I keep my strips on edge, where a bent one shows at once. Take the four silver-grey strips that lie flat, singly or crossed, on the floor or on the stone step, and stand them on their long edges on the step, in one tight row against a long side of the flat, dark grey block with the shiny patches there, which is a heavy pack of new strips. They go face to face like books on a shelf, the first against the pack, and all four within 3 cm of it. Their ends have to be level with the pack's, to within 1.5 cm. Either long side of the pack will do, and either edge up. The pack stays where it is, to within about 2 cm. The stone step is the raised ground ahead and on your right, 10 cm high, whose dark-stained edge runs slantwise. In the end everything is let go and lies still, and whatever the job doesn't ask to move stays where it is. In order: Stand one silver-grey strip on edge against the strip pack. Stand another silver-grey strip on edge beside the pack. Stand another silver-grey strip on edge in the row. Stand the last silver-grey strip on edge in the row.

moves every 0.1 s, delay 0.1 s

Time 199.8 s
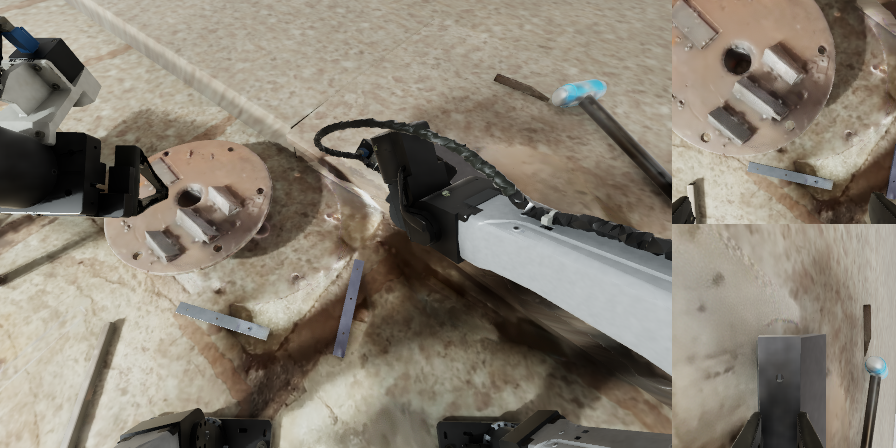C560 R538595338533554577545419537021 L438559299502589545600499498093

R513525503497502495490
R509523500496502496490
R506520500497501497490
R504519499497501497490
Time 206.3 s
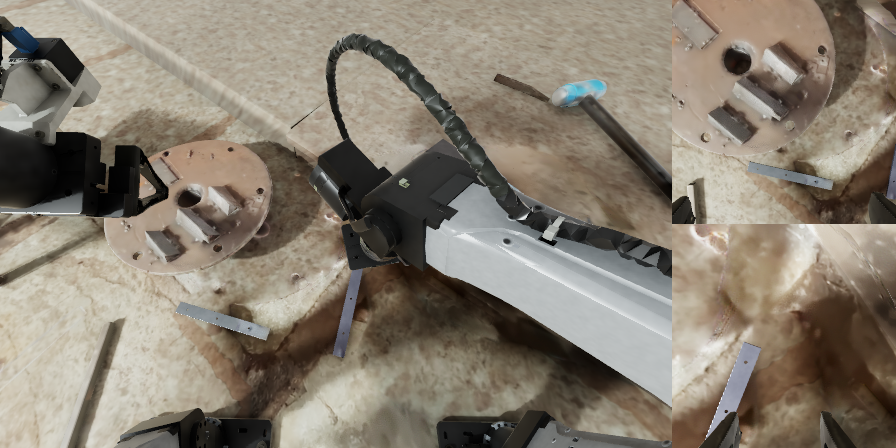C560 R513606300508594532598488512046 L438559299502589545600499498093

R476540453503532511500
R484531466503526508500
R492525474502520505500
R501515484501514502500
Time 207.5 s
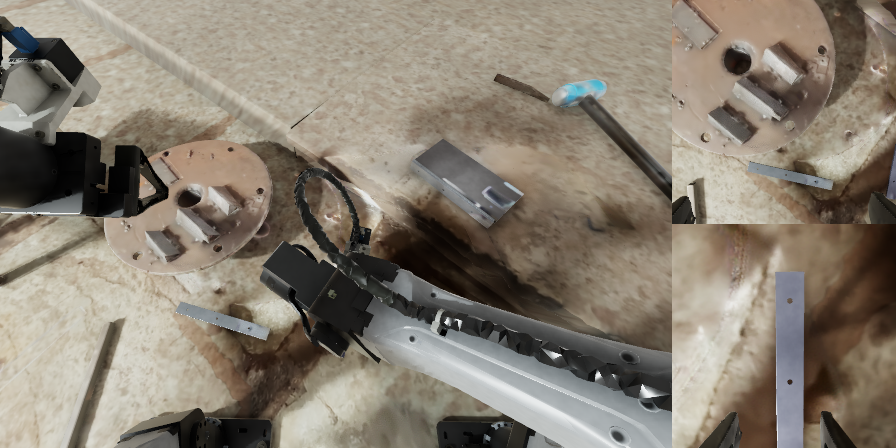C560 R502620286506594534597502477046 L438559299502589545600499498093

R504499497
R502498499
R500498500
R500498500
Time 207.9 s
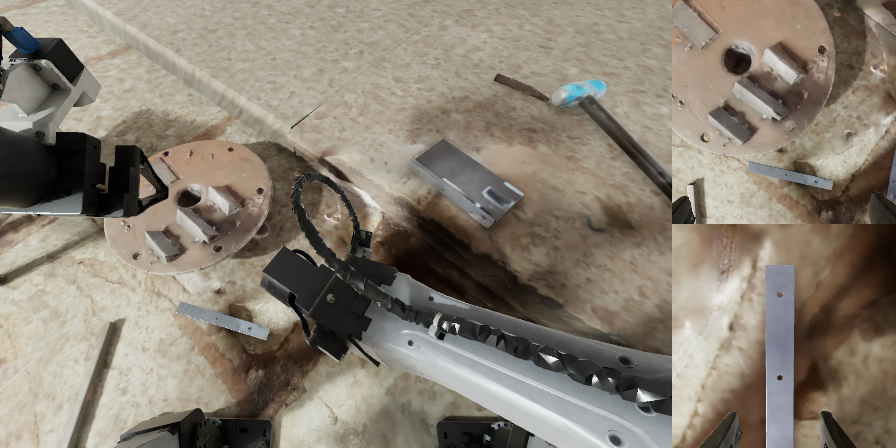C560 R504620285509594533597499477046 L438559299502589545600499498093

R499498500
R499498500
R499498501
hold
hold
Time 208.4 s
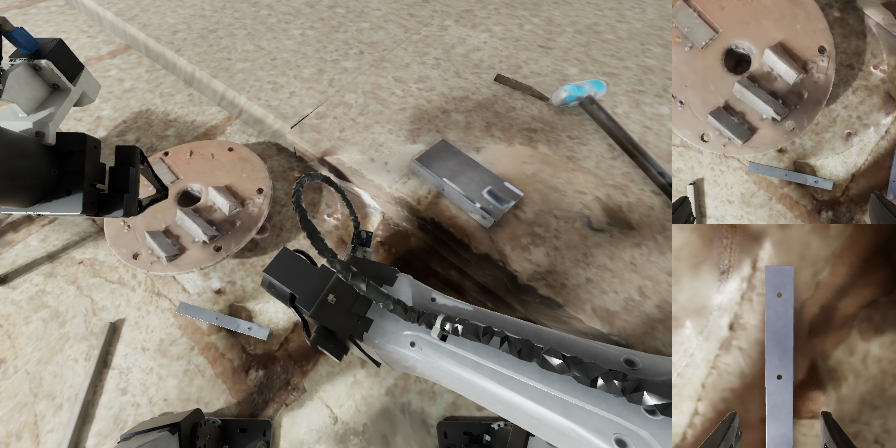C560 R504620285509594534597499477046 L438559299502589545600499498093

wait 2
R499503500
R499506500
R499512500
R499517500499501501500
R498520501
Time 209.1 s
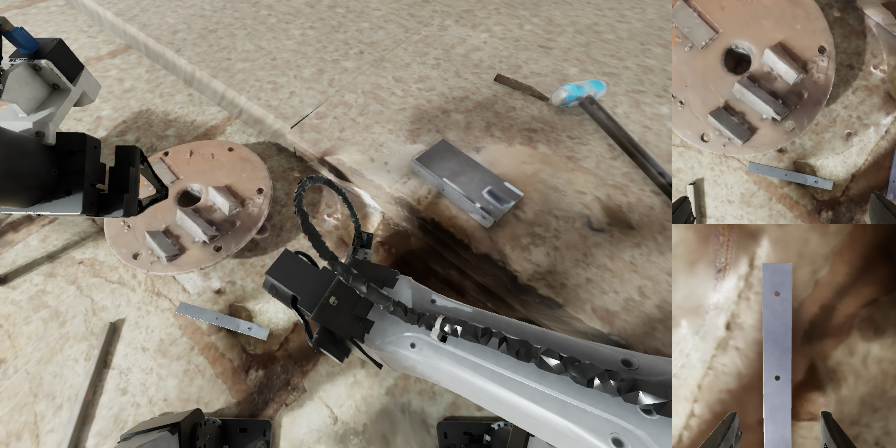C560 R504621284509594534597499477046 L438559299502589545600499498093

R497523501
R496523501
R497521501
R497515501
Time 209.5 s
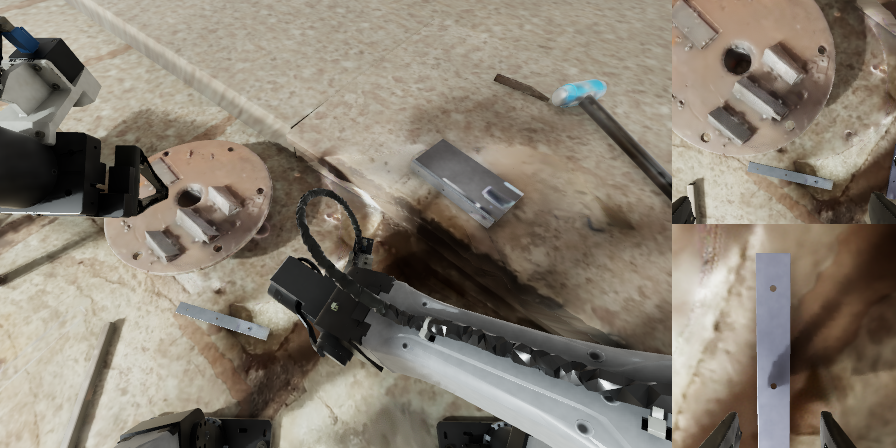C560 R505626284509594534597499477046 L438559299502589545600499498093

R497511500
R498509500
R499509499
R500509499
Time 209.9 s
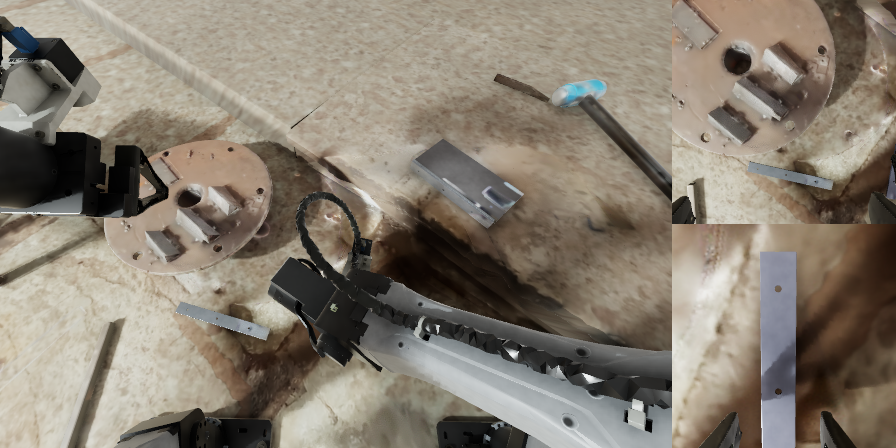C560 R504627285507594534597501477046 L438559299502589545600499498093

R500509499
R500508499
R500505499
R499502498
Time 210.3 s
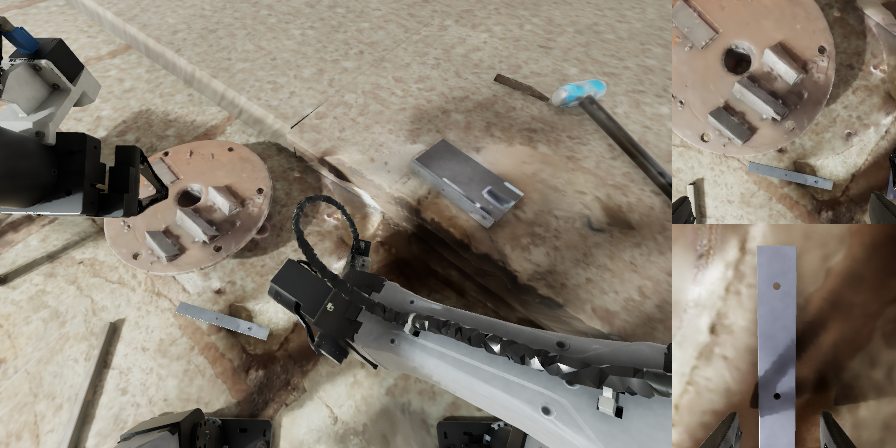C560 R504629284509594533597499477046 L438559299502589545600499498093

hold
hold
hold
hold
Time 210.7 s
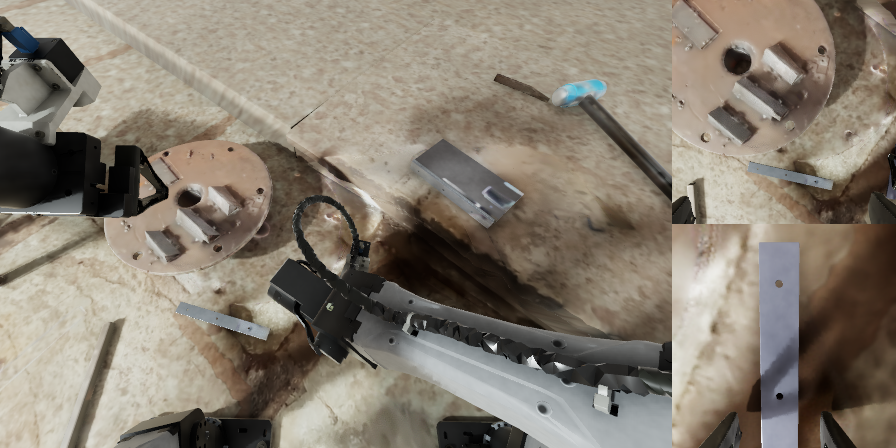C560 R504629284508594533597500477046 L438559299502589545600499498093

hold
R500503500
R500505500
R500507500
R500507501
R499506501500500501460
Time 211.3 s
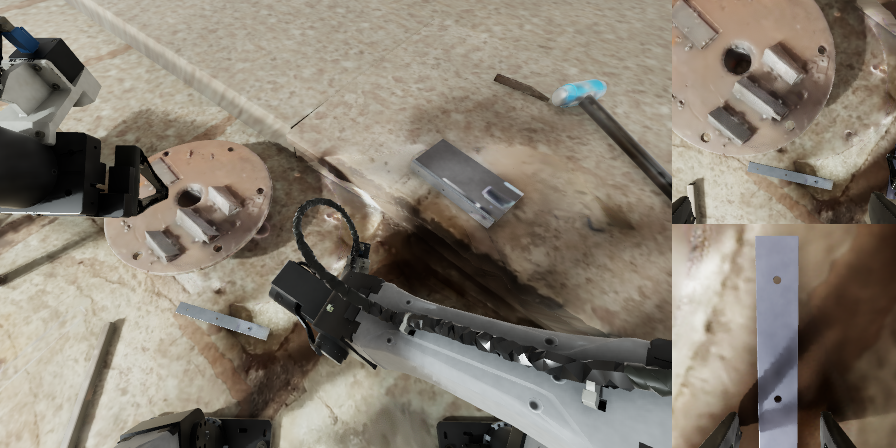C560 R504630284508594533597500477046 L438559299502589545600499498093

R501507500500500500460
R501506499499499500475
R501505498499499500480
R503499497499499499480
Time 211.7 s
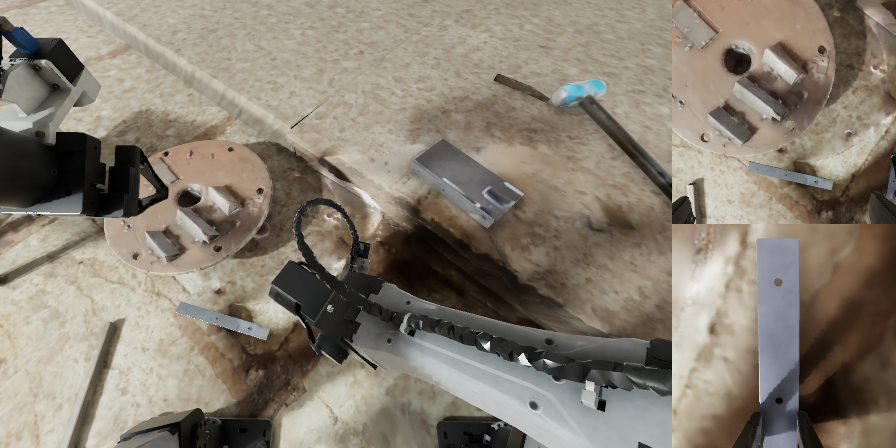C560 R503630284508594533597500477021 L438559299502589545600499498093

R505492497498499498480
R515472497496492491490
R523451498495485484490
R534431514496474475490
R540417533498466471490
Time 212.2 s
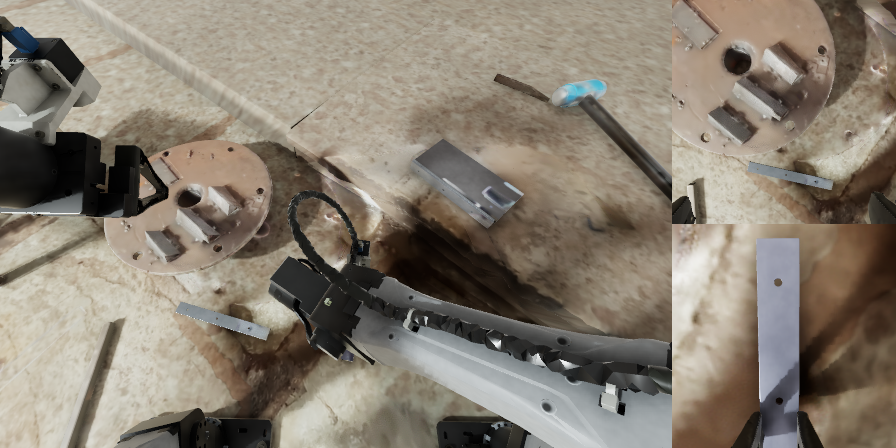C560 R507625283514595529598490484021 L438559299502589545600499498093

R541414552504461468490
R541417561509458466490
R534421570516456467490
R527423578522455468490
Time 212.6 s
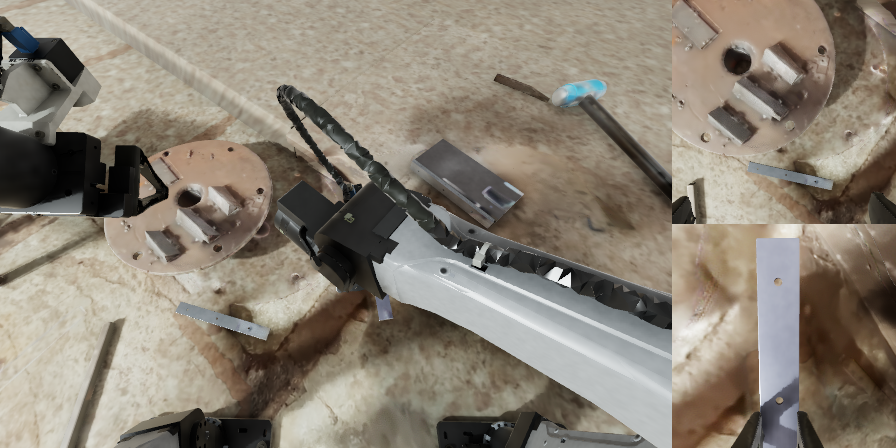C560 R515604299525590537593467515021 L438559299502589545600499498093

R531434577527458469490
R535442574530462471490
R544461558529470473490
R548475546526478475490
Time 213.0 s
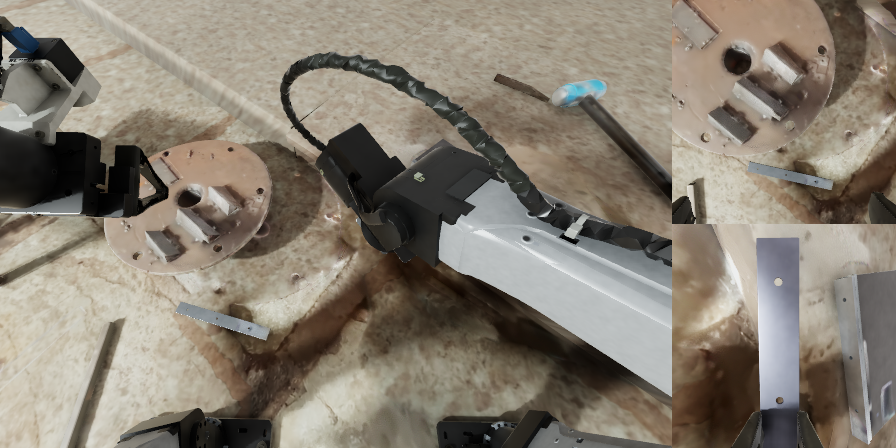C560 R528594317529575559569441541021 L438559299502589545600499498093

R539484536522485481490
R529485532520490486490
R516484528518494492490
R511486524516496495490
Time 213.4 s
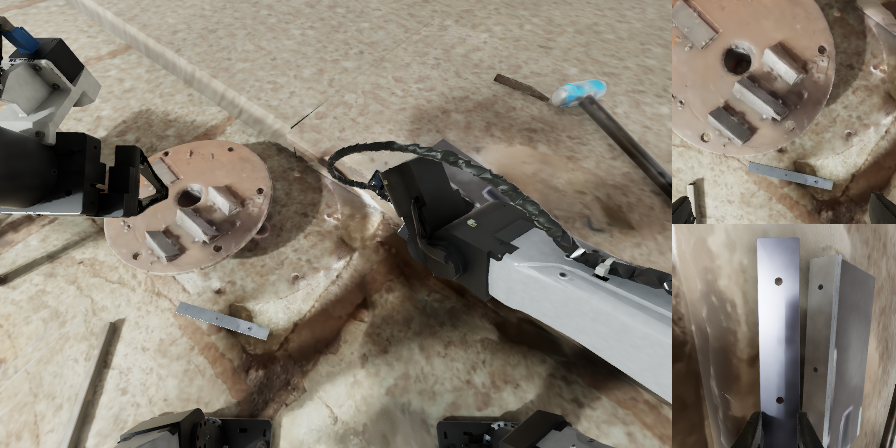C560 R542600322533566568549427547021 L438559299502589545600499498093

R509484521514498497490
R510485519512500498490
R511486517510501499490
R511489517508502500490
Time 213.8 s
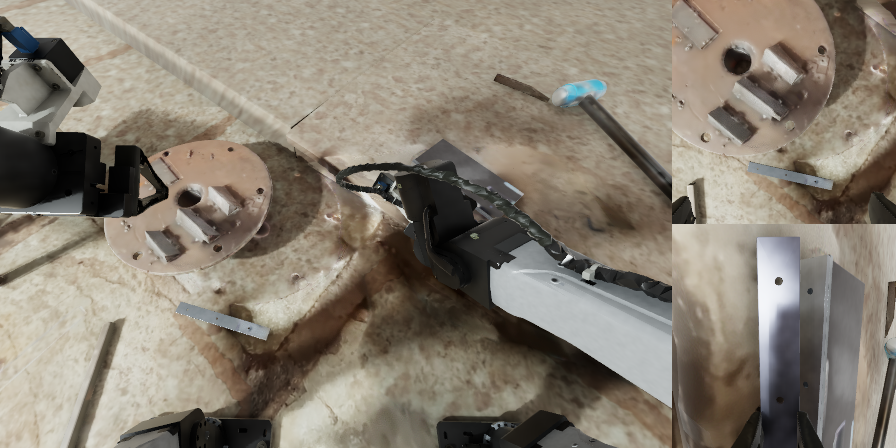C560 R545602326533559574544421543021 L438559299502589545600499498093

R509493514507502500490
R506497511505501500490
R504497508504500500490
R503497506503500500490
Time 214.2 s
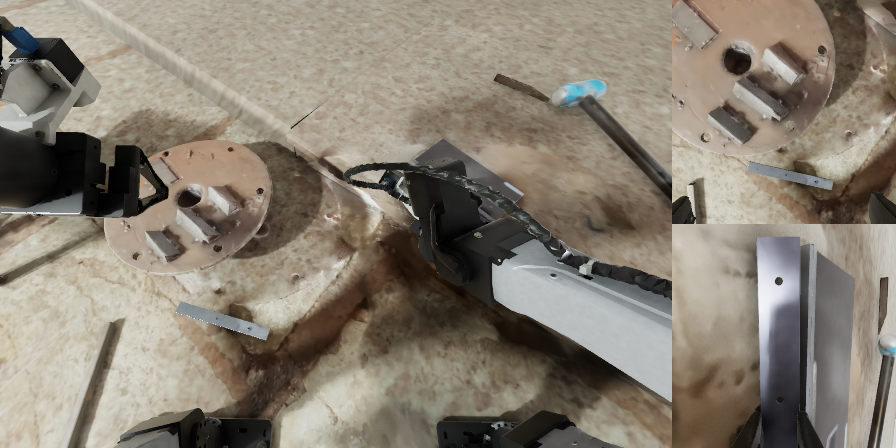C560 R548602328534556575544420540021 L438559299502589545600499498093

R502497505
R502497505
R502497505
R502497505
R502497504
R501497504
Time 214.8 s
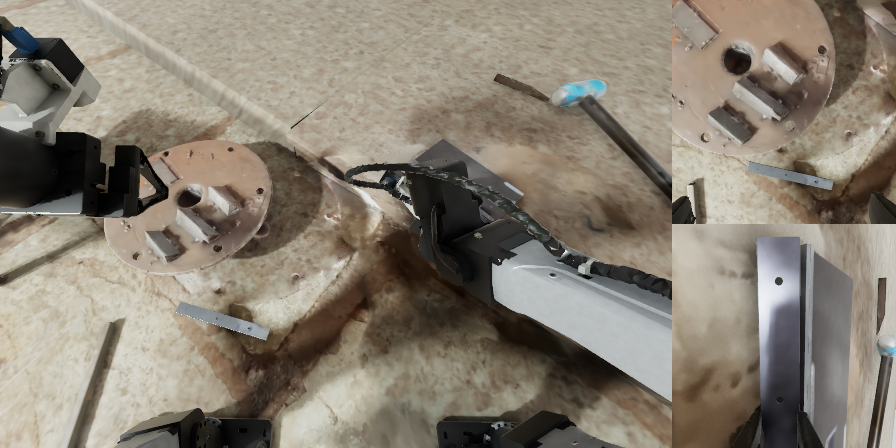C560 R548602329535556576543419540021 L438559299502589545600499498093

R501497504
R500498503
R500498502
R500498502
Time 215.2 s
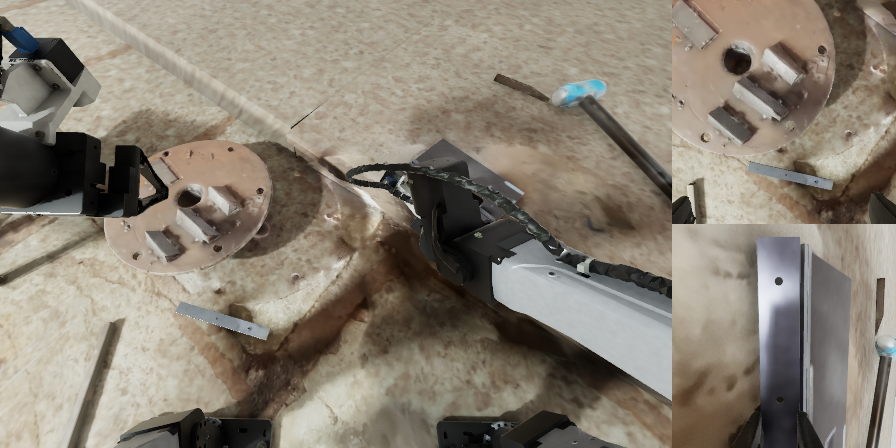C560 R549602329535555576543419539021 L438559299502589545600499498093

R500498501
R500498501
R500498501
R500498501
R500498501
R500498501
R500498501
R500498501
R499504498497499502514
R498510495493498503507
R498510494490498506513
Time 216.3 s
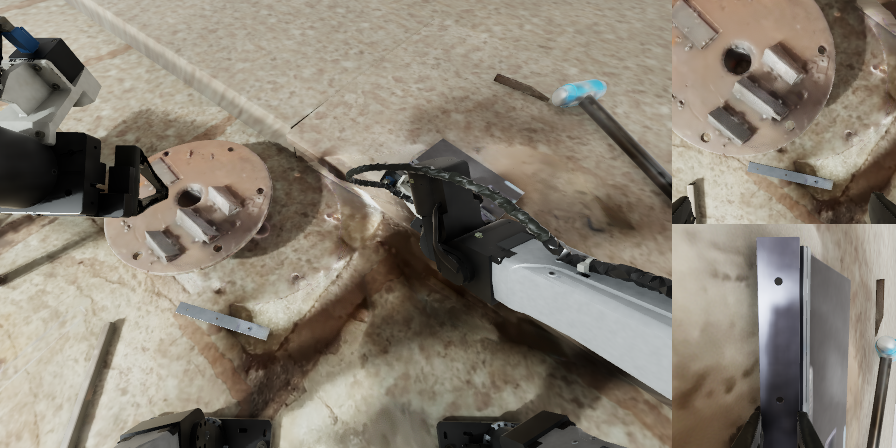C560 R549602330534555576544419538026 L438559299502589545600499498093

R497514491485497508505
R498513490482497511513
R498514489480497512510
R498514488479497514515
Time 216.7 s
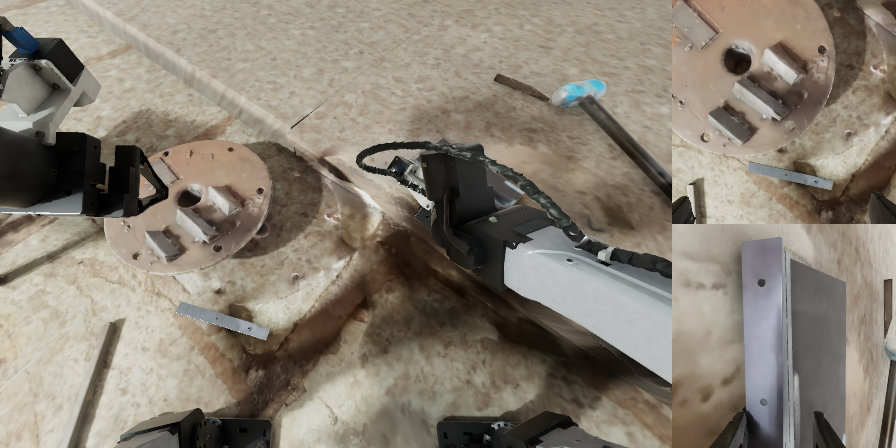C560 R550600332529561574550424542040 L438559299502589545600499498093

R497514488478497514510
R497513488478497514514
R497513487478497514509
R497513487478497514514
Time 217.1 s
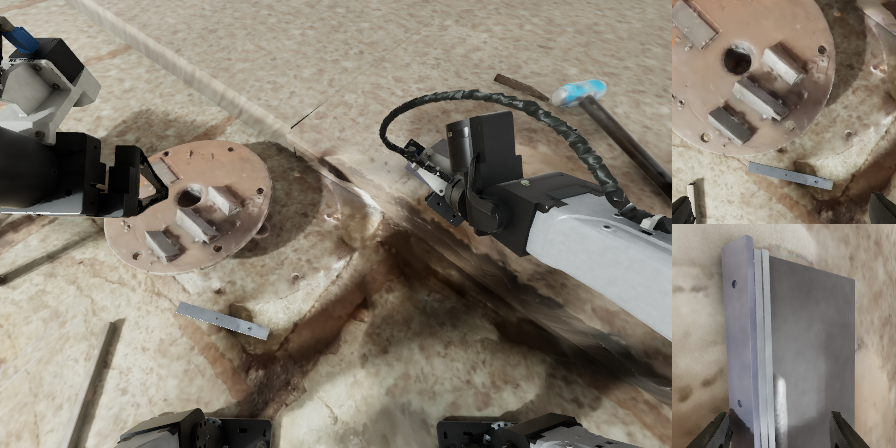C560 R552600334519572567560438550059 L438559299502589545600499498093

R497512487478497514510
R498511488479498513513
R499510488480499513509
R500507490483499511510
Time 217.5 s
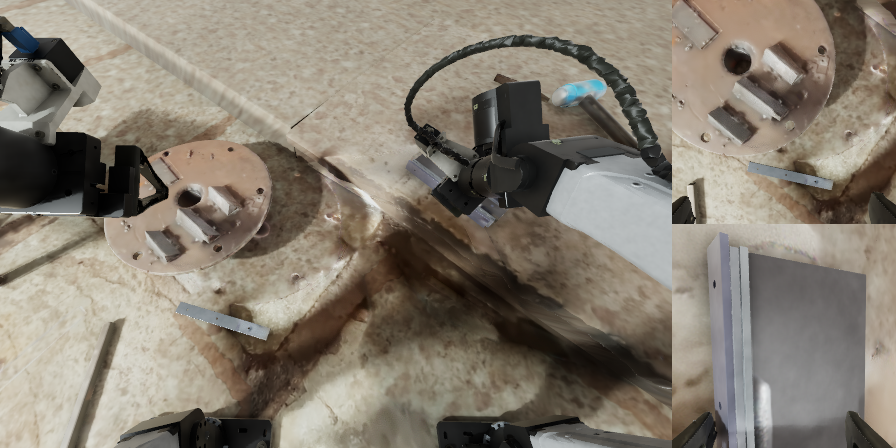C560 R554600336508582557567453558076 L438559299502589545600499498093

R501505491485500509506
R500502492488499507505
R500499494490499505500
R500497496493499503500
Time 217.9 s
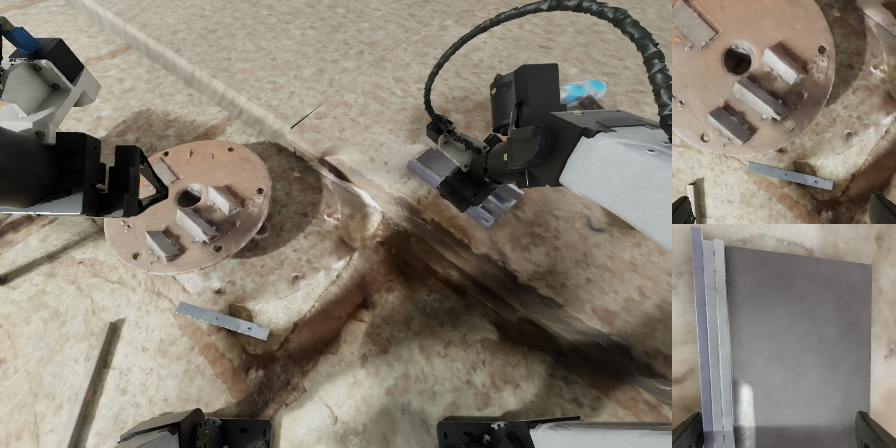C560 R556601337501587550571465561085 L438559299502589545600499498093

R500496497495500502500
R501497497496500501500
R501497497497500500500
R501497497
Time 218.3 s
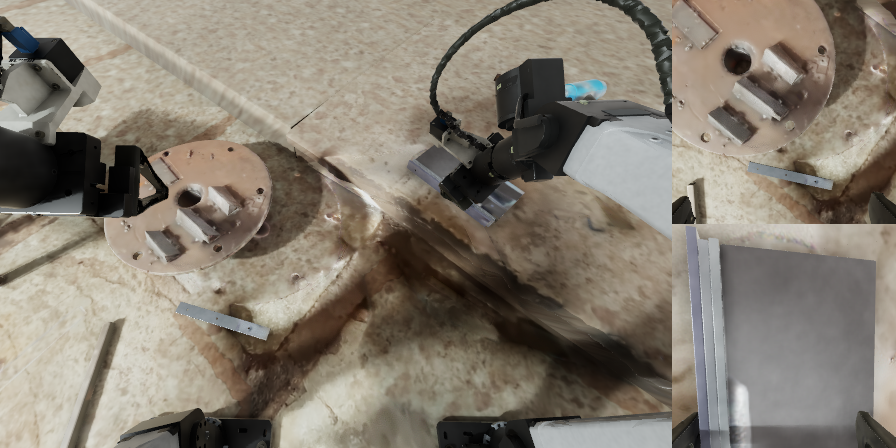C560 R557601337498588547572469562085 L438559299502589545600499498093

R501497497
R501497497
R501497497
R501497497
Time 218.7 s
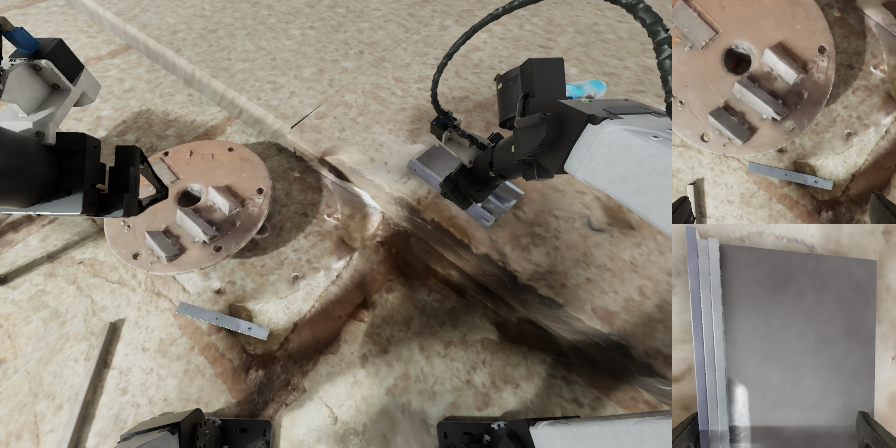C560 R557601337497589546573470562085 L438559299502589545600499498093

R501498497
R501499498
hold
hold
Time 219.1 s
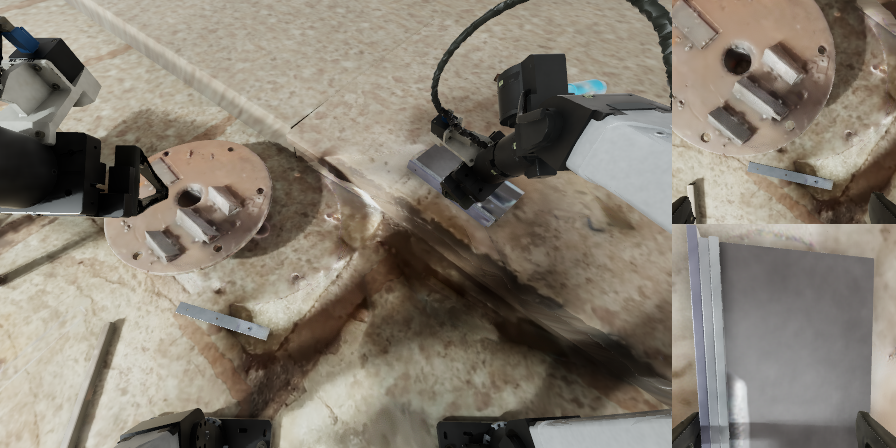C560 R557600337498589545572470562085 L438559299502589545600499498093

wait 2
R496499496
R493498493
R489496489
R486494486
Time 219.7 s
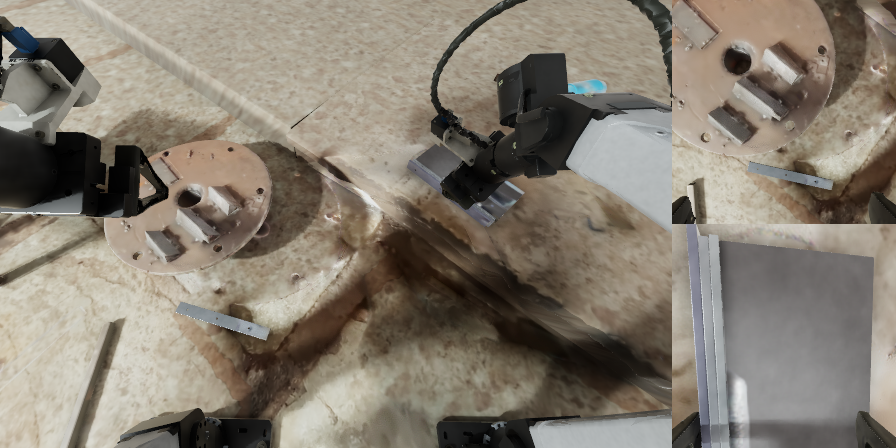C560 R557600337499589545572470562085 L438559299502589545600499498093

R485488483
R483484481
R485468482499500503500
R486454484498500503500
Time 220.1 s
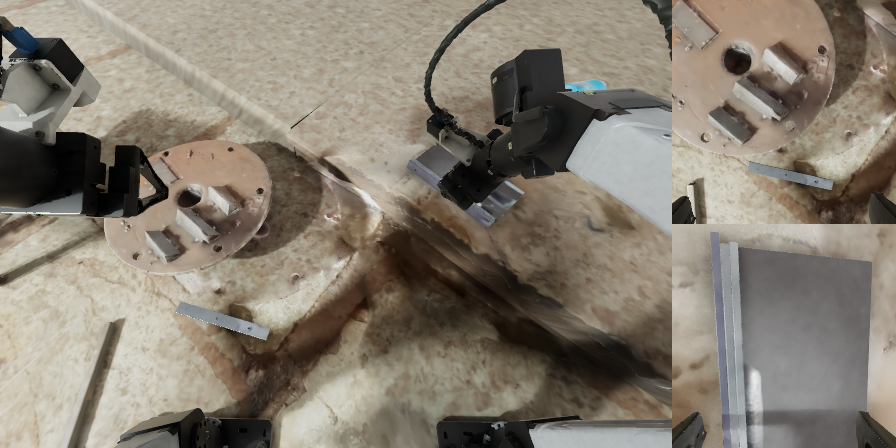C560 R555598335501589546571467562085 L438559299502589545600499498093

R467459476498497505460
R447476463496493506460
R430507448491489506479
R426523445489489506500
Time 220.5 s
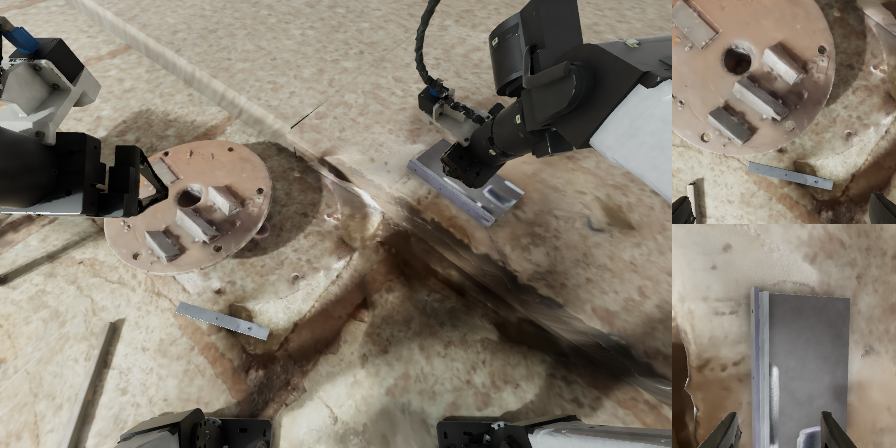C560 R544584332497588548568467565046 L438559299502589545600499498093

R429533446489490506500
R430533449490491506500
R430528452492492507500
R429525455493492508500
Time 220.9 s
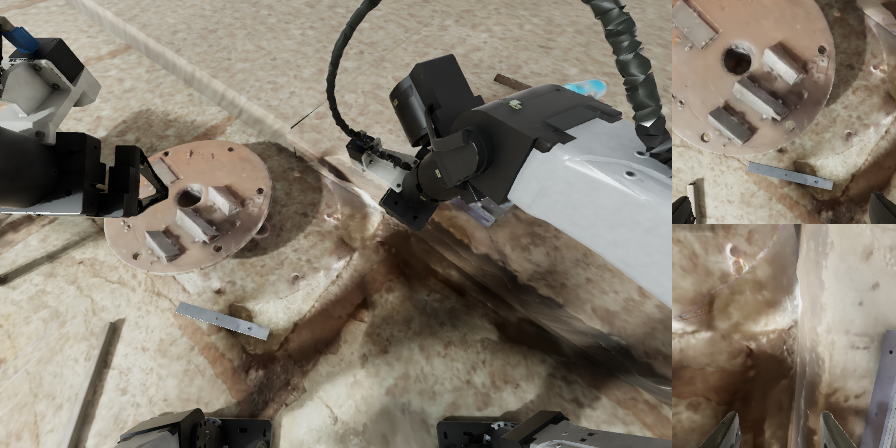C560 R520593317488592538558476578046 L438559299502589545600499498093

R428528456493492508500
R429533456491492506500
R428537455490492505500
R428537455490492505500
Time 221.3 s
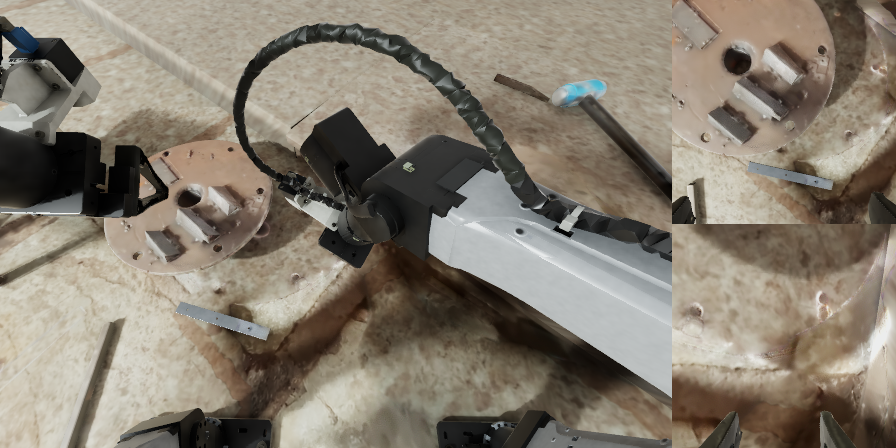C560 R497599305480592532548481585046 L438559299502589545600499498093

R427532455490492506500
R424527456490491507500
R423524456490491507500
R424525454490490506500
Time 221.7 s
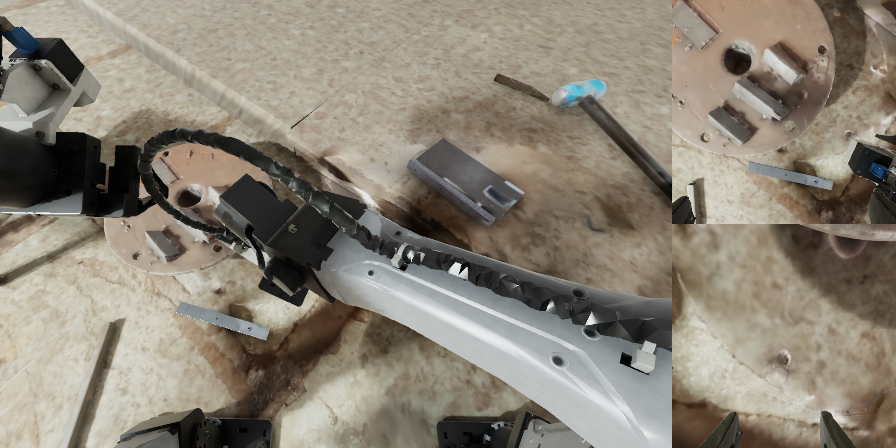C560 R474610293475594523538487592046 L438559299502589545600499498093

R432524456490491505500
R440523458490492504500
R456518466491494503500
R469514472492496502500
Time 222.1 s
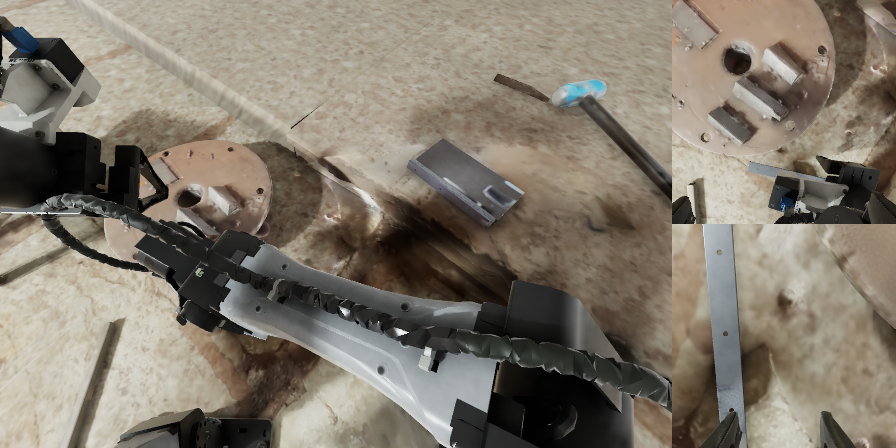C560 R454617285470594516529493595046 L438559299502589545600499498093

R484509479493498501500
R492506483493499501500
R498506486494499500500
R498506486494499500500
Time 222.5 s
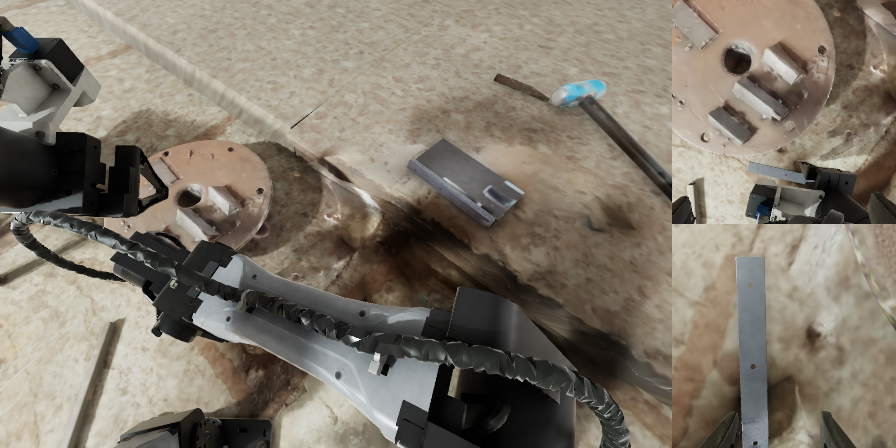C560 R447619282468594514526495596046 L438559299502589545600499498093

R499506486494499500500
R499506486494499500500
R499506488495499499500
R500506490496499499500
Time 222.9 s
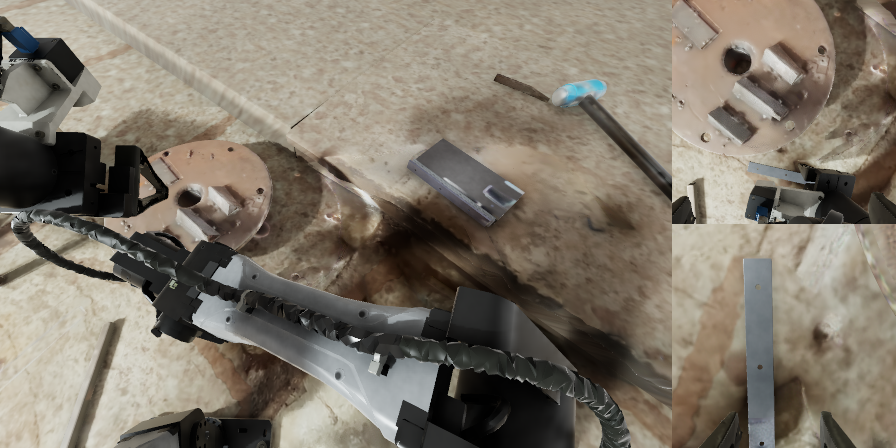C560 R446619280467594511526498596046 L438559299502589545600499498093

R501505493
R502503497
R502501500
R502501500
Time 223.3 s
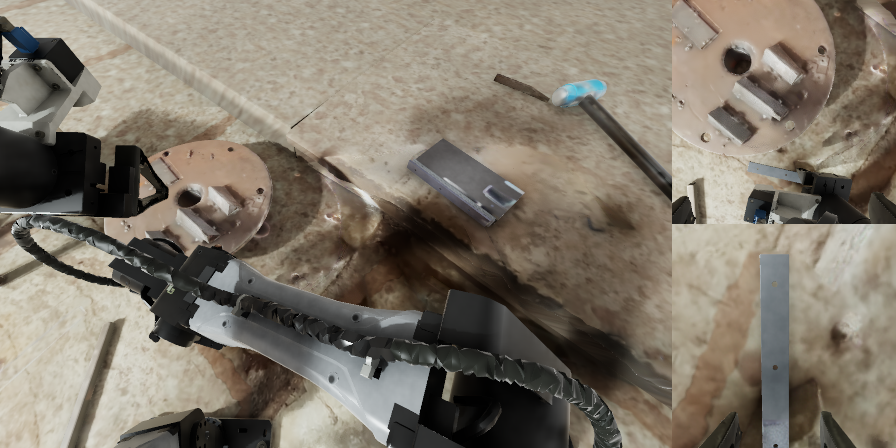C560 R446620278467594508526501597046 L438559299502589545600499498093

R502501500
hold
hold
hold
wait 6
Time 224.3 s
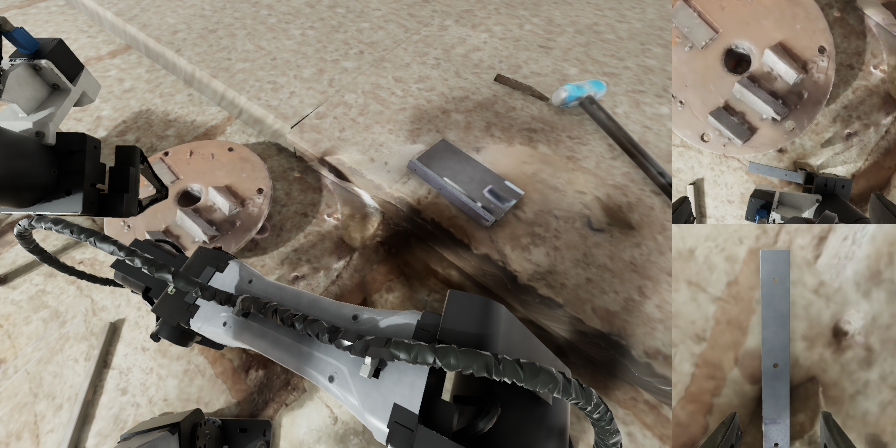C560 R446620278468594508526501597046 L438559299502589545600499498093

hold
R498502501
R496504500
R493510499
R490516499
R490521499
R491522501
R493517502
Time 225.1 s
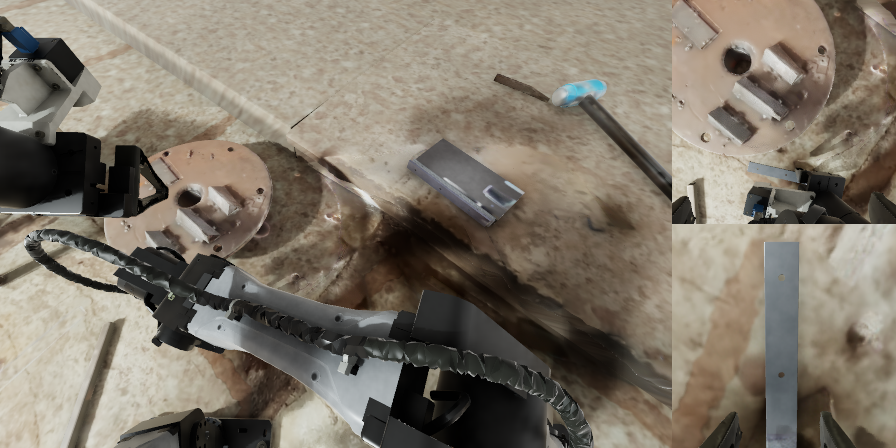C560 R445625277469595507525501597046 L438559299502589545600499498093

R494514503
R494508503
R494505503
R495503502
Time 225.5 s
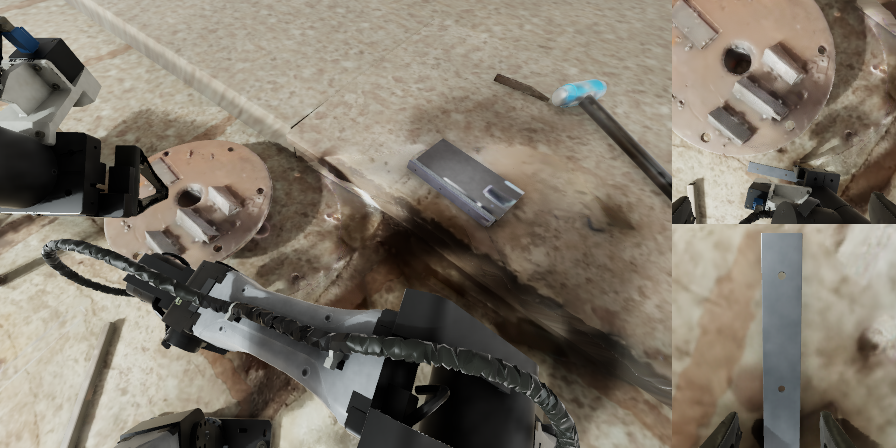C560 R445629277469595507525501597046 L438559299502589545600499498093

R496503502
R496504502
R497504502
R497503501
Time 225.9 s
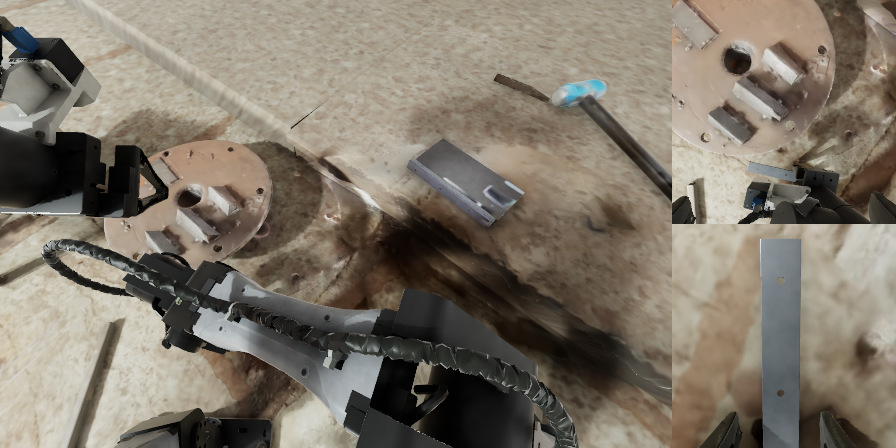C560 R444629277468594507525501597046 L438559299502589545600499498093

R498501501
hold
hold
hold
